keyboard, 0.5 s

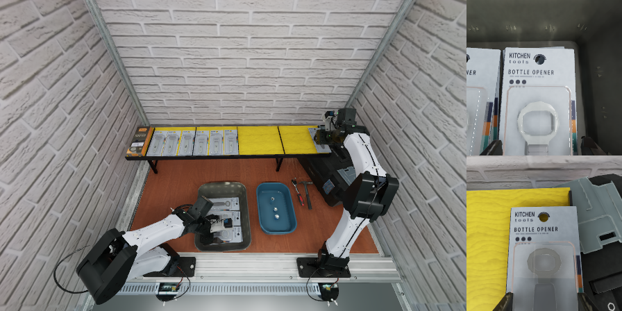R 429 655 636, -3 77 64, 100 2 2, 52. L -49 849 248, 57 82 -1, 1 -3 -100, 59. Camera 886, 1 78 63, 100 -1 0

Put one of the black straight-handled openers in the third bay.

R> r1 x4 L> x1
